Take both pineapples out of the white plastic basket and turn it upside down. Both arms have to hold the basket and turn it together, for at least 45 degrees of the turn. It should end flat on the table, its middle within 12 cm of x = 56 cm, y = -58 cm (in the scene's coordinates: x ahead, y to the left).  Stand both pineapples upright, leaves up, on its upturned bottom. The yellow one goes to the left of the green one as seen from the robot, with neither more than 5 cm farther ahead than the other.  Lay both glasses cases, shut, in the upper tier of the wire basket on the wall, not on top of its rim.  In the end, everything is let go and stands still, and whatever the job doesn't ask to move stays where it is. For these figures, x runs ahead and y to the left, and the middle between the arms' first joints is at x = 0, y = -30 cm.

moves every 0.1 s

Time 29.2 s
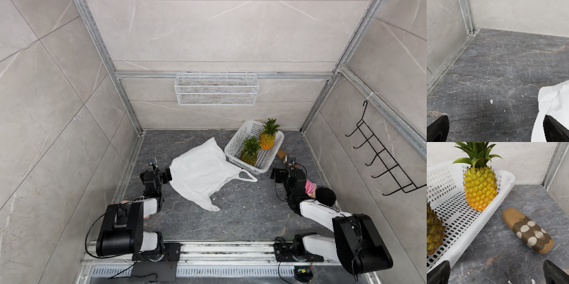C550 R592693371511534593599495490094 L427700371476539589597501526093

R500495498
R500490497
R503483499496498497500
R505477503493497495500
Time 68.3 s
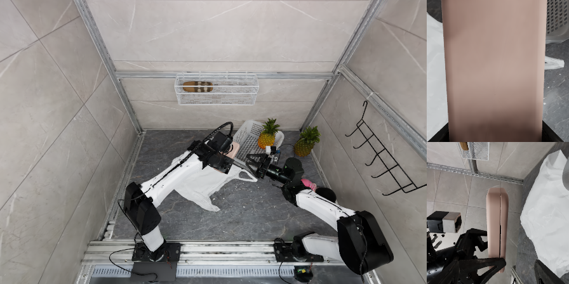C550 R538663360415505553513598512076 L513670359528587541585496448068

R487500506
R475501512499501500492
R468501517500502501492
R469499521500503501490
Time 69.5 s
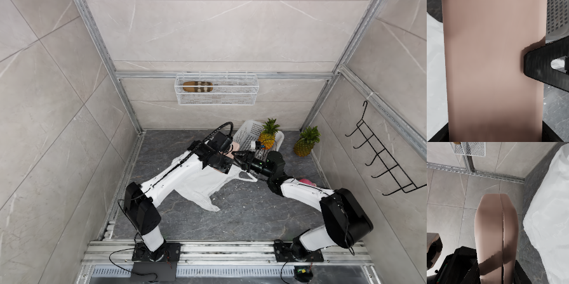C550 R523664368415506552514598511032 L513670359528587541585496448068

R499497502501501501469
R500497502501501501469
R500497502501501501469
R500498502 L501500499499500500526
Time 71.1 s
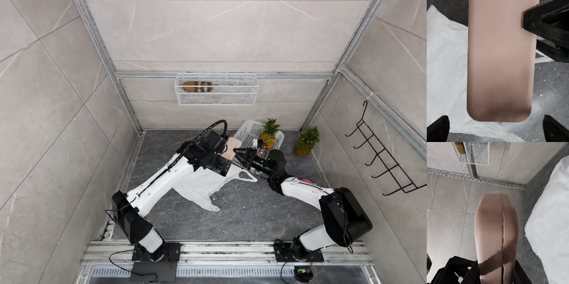C550 R525661372417503556512598513032 L506661354530585543586495450092

R512475543502516502490 L444481486503493502500
R508476556500524503490 L447491493502493504500
R505478565498531503490 L453497496502494504500
R502478568497537505490 L464502498502496504500
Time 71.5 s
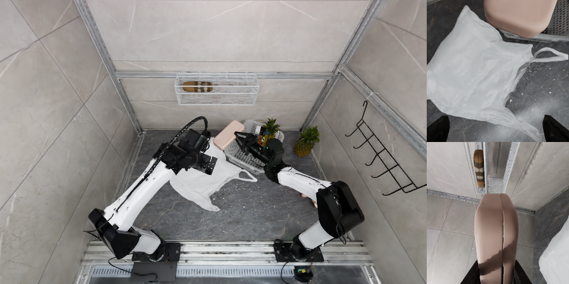C550 R525648389431494572510598518032 L490655352527583549590496457092

R499476566497539507490 L472504498501498504500
R501477559497542509490 L483503497501500503500
R506479556496544510490 L490503498
R511485550495542510490 L494504497
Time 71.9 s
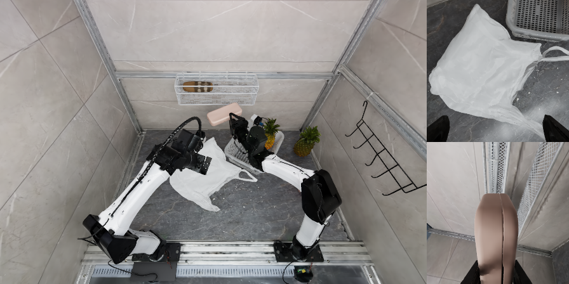C550 R521636404457486589505598518032 L486655352525583551591498459092

R513490547495539509490 L495504497
R515498542494532507490 L495504497
R513504539493527505490 L495504497
R510512534492518501490 L496503498
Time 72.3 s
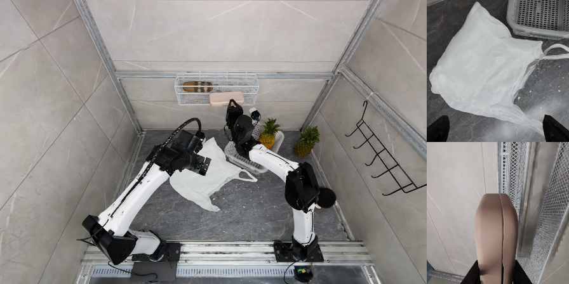C550 R522626419493480598498598520032 L485655352524583550591499458092

R506515530492512499490 L498501499
R504519523492507497490
R503520520493504496490
R502521514493502496490
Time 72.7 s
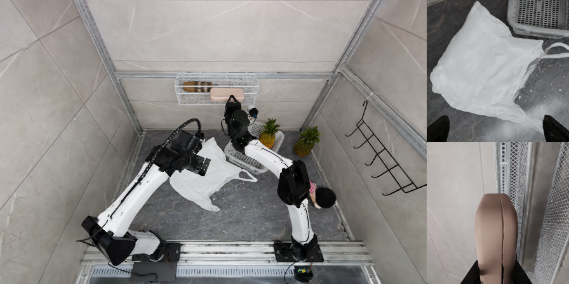C550 R522626424499481598498598519032 L485656352524583550591499458092

R503520511494502496490
R503519509494502496490
R503517509494502496490
R503517509495501496490
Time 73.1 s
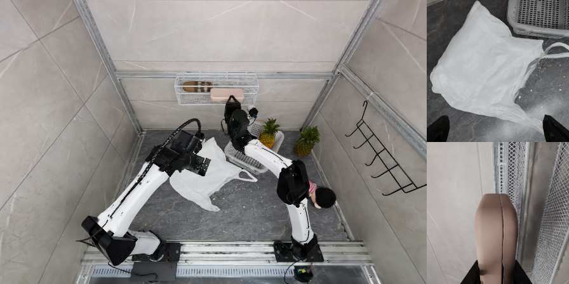C550 R522626425500482598498598517032 L485656352524583550591499458092

R503517508495501496490
R502517507495501497490
R500513505496500497490
R499508502
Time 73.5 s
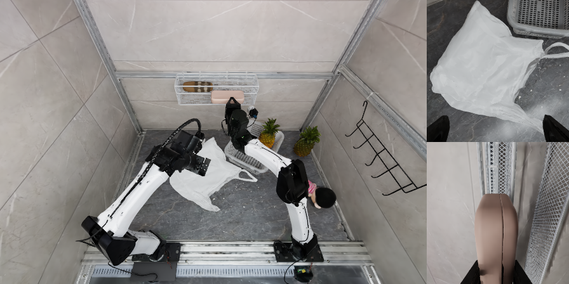C550 R523631427500487599501599513032 L485656352524583550591499458092

hold
R500498499
R500497499
R500497499
R500497499
R500497499
R500497499
R500497499
R500498499
R500498499
R501498499
R501498499
R501498499
R501498499
R500498499
R500498499
R500497500
R500497500
R500496500
R500495500
R500495500
R500495500
R500495500
R500495500
R500495500
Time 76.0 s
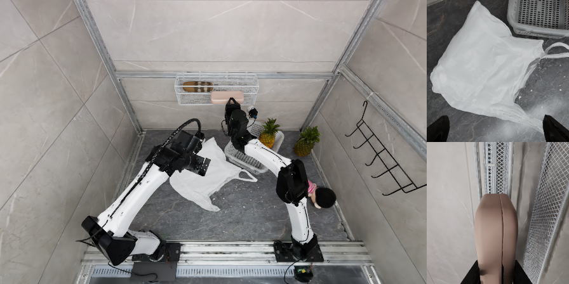C550 R523631427500487599502599513032 L485656352524583550591499458092

R500495500
R500497501
hold
R500503501
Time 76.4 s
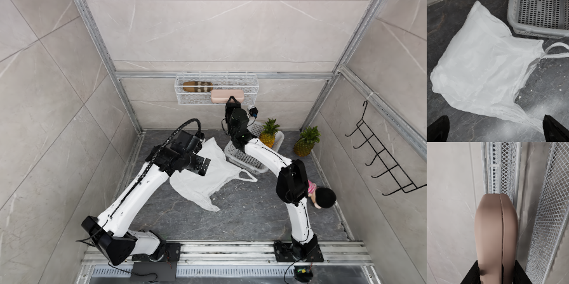C550 R523629427500486599501599514032 L485656352524583550591499458092

R500504501
R500503501
R500503501
R499502500
